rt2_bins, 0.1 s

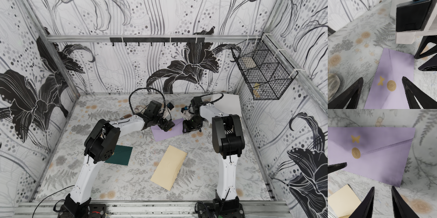R 412 -191 31, 6 33 -94, 41 -87 -27, 37. L 470 -85 54, 42 -61 -67, -81 -59 2, 80. Camera -126 -56 878, 64 0 -77, -1 -100 0

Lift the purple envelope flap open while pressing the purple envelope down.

0 128 127 127 129 128 129 177 129 126 127 128 128 128 30
